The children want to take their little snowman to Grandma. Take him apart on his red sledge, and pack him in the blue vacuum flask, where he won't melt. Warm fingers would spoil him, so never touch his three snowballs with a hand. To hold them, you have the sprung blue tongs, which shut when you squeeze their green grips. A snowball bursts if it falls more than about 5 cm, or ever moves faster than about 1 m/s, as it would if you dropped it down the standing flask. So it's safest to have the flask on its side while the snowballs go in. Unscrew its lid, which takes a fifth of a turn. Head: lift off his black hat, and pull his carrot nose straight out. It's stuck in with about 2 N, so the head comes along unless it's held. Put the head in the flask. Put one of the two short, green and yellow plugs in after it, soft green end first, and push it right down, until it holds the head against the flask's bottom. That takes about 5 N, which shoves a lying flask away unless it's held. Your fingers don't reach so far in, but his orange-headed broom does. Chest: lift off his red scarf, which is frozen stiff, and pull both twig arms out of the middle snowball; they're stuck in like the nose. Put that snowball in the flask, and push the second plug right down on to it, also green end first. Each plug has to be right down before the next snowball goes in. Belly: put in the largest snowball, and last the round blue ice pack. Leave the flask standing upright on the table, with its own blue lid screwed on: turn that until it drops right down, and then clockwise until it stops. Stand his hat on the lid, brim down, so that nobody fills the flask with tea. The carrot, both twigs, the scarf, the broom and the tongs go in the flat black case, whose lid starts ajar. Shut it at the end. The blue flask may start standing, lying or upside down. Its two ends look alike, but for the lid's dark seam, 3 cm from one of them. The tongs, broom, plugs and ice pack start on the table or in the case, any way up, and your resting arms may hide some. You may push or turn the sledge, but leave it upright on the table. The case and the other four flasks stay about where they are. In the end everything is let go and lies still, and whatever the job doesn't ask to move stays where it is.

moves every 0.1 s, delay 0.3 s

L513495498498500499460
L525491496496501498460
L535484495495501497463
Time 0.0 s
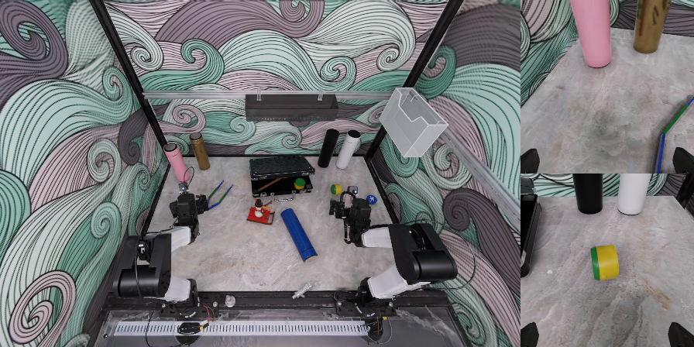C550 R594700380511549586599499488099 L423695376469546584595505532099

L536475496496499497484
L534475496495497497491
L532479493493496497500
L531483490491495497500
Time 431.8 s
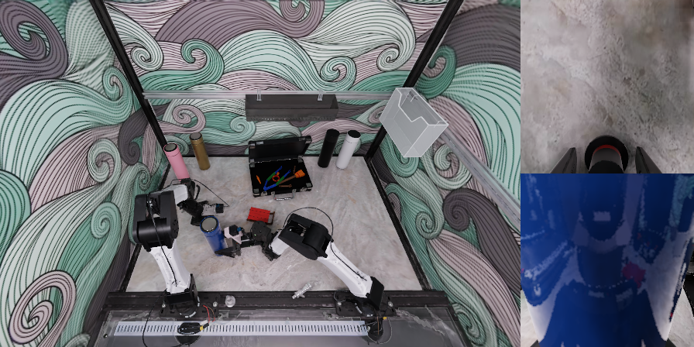C550 R455706332401504488488504599065 L446718362542591499499499400044

R500505500
R500505500
R500505500
R500505500
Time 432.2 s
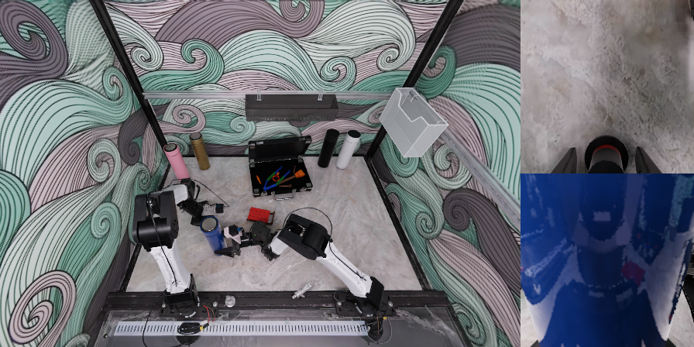C550 R455706332401504488488503599065 L446718362542591499499499400044

R500505500
R500505500
R501505500
R501505500
R501505500
R500505499
R500504499
R500504500
R501504500
R501504500
R501504500
R500504499
R500504499
R500504500499500498534 L500500500500500500471
R501504500499500498534 L500500500500500500471
R501503500499500499524 L500500500500500500484
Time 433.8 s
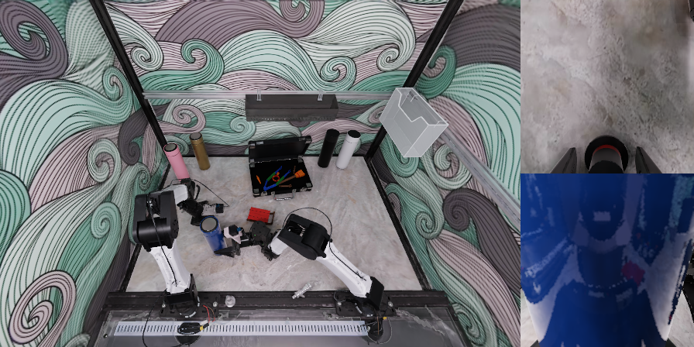C550 R455706332401504488488503599065 L446718362542591499499499400044

L500500500500500501494
L500500500500500500494
L500500500500500500494
L499500500500500500504
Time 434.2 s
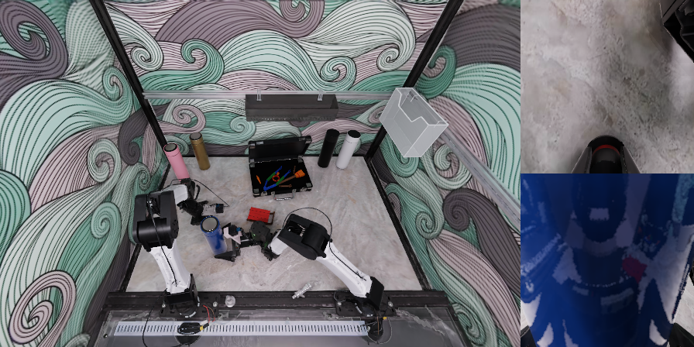C550 R455707332401505488488504599097 L446718362542591499499499400022

L499500500
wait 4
R508496502 L500485500
R516493505 L500470499500499501500
R517491504 L499465501
R519480507 L499457503
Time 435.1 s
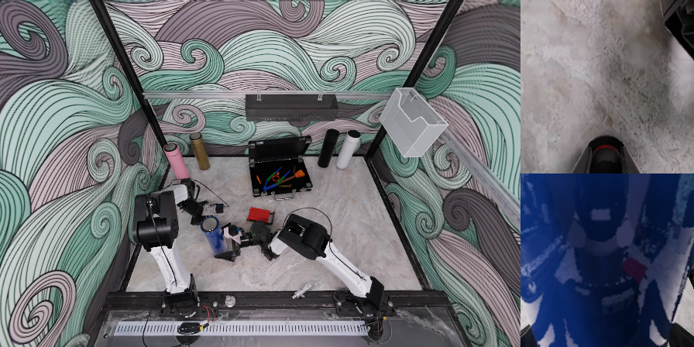C550 R455707332401505488488504599097 L446718361542591498499498400022

R519469506502500503500 L500455500500498501500
R517467504502499503500 L500461497
R515462503503499504500 L501458497498497501500
R513460502503499504500 L502456497498497501500
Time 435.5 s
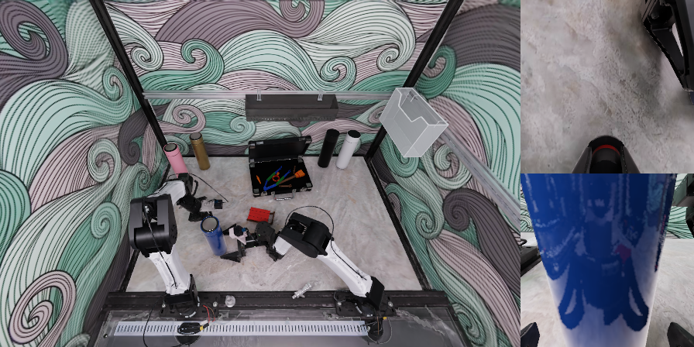C550 R462710333401509489489507599097 L446706362542591500500500400022

R512464501503499504500 L502460497499497501500
R507466501502498504500 L503458495499495502500
R503469501502498503500 L504457492498492502500
R502472500 L505458493498492502500
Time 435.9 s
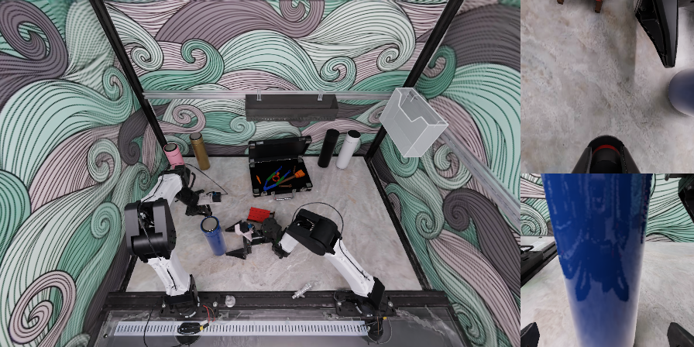C550 R467703334401508489490506599097 L446694362541591501502500400022

R501476500 L506456491499489502500
R501482500 L506456488499486502500
R501487501 L504467489499488502500
R501489501 L505467490499487503500
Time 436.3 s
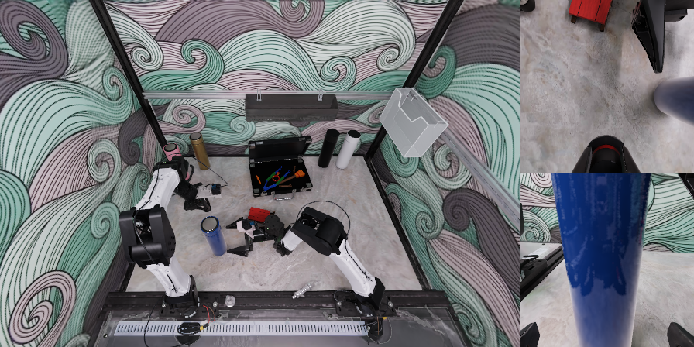C550 R468698334401505488488504599097 L448681360541591503508500400022

R501488501 L505467490499485503500
R501488501 L507463488499482504500
R500489500 L507459485500480504500
R500492500 L506461480500477503500
